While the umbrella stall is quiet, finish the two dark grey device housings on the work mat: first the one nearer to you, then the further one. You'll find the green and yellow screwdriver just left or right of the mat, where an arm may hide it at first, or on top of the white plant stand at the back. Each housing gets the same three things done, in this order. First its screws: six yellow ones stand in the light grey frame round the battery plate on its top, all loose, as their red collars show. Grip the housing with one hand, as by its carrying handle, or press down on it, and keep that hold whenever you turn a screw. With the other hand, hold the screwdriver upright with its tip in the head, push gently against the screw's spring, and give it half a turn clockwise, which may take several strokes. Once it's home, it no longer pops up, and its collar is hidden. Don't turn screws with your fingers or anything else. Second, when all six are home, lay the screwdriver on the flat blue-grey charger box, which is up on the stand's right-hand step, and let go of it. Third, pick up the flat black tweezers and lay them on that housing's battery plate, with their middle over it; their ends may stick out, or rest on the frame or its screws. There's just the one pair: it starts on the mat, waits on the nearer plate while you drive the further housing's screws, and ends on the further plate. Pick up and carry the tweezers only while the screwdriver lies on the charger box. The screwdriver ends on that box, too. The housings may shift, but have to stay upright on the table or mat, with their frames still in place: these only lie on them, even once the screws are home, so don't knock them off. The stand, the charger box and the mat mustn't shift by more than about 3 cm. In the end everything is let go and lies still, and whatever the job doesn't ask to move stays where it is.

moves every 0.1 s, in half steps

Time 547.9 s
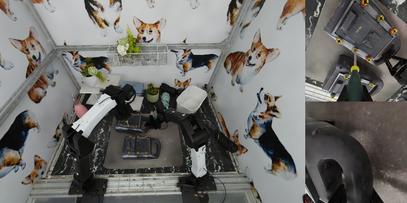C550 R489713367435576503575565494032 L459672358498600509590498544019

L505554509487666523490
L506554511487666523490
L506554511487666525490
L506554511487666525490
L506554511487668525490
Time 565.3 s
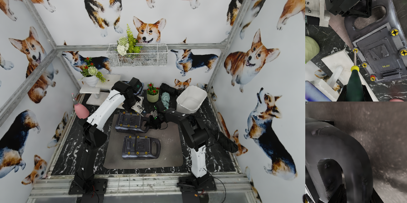C550 R489713367434575503575566493032 L471674381508596528436527428019

L506454486513524502490
L475454489510508497490
L447452492507496496490
L449458491506492494490
L441462498504488494490
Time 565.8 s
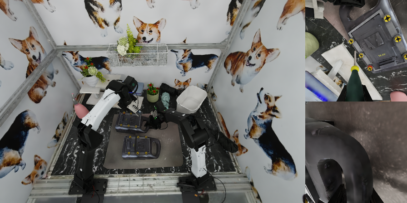C550 R489713367434575503575566493032 L464670381507595531435527430019

L447470498502490493490
L453476496502490493490
L461478491500494494490
L472478490502496493490
L480478492502498493490
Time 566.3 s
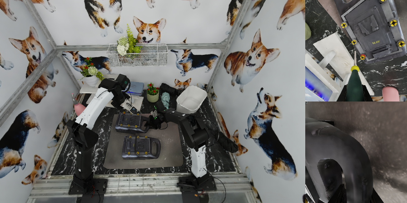C550 R489713367434575503575566493032 L454669382504595530440527424019

L482482489500498494490
L484482490500498494490
L486484490500498494490
L487484487500498494490
L487486485
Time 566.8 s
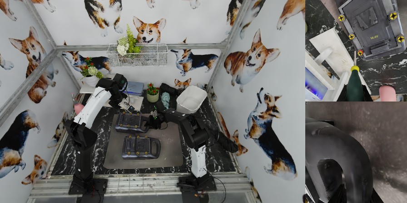C550 R489713367434575503575566493032 L450670383504596529443526422019

L489484487500500494490
L494480487500456481490
L500478487498414469490
L500478487497376459490
L500478487495356453490
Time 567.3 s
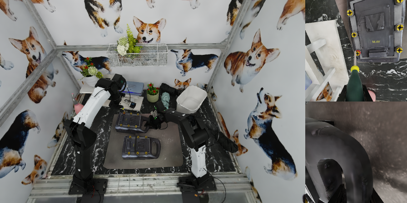C550 R489713367434575503575566493032 L449671383503596528479528406019

L501478489497346451490
L501478489496342449490
L501476491496340449490
L501476491496338449490
L501478491496338449490
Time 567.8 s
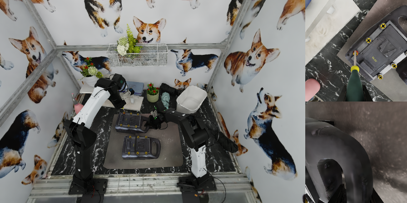C550 R489713367434575503575566493032 L448670382500596527568520430019

L502482493495336447490
L502486493494336447490
L502484493494336447490
L502484493494338449490
L503486495494338449490
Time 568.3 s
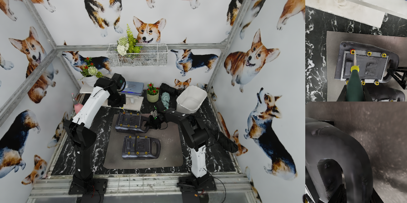C550 R489713367434575503575566493032 L449669381501597524598494518019

L503488495494338449490
L501488496494336449490
L501488496494336449490
L501488497494336449490
L501488496497382463490
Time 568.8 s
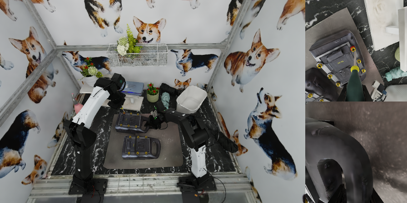C550 R489713367434575503575566493032 L449669381504597522539478589019

L499488496499426477490
L499488496502460487490
L499488496501480491490
L499488496503488495490
L498488494503494497490
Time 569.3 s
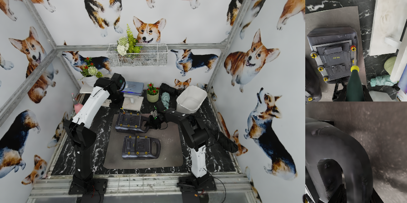C550 R489713367434575503575566493032 L450669382504597523515477596019

L500488494
L500488494
L501488496
L501492497
hold
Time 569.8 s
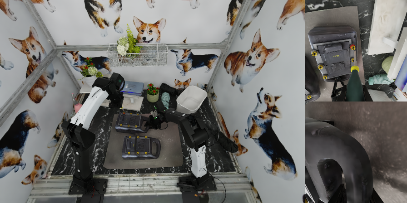C550 R489713367434575503575566493032 L449667381505597524513475596019

hold
L502504499
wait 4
L499502498498500501490
L498504494
L499510496496500501490
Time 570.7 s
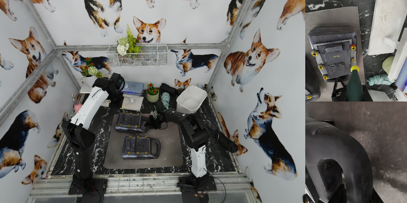C550 R489713367434575503575566493032 L449668381505597524513476596019

L497516499494500502490
L499518503494500502490
L499524504492500502490
L499530504490500503490
L500536506489500504490
L499546509487500504490
L499552511485500505490
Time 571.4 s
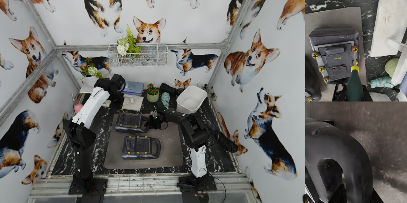C550 R489713367434575503575566493032 L449671381504598521513478597019

L497560511483498506490
L500572513481498506490
L499570511482544516490
L499570511483590525490
L499568511483626533490
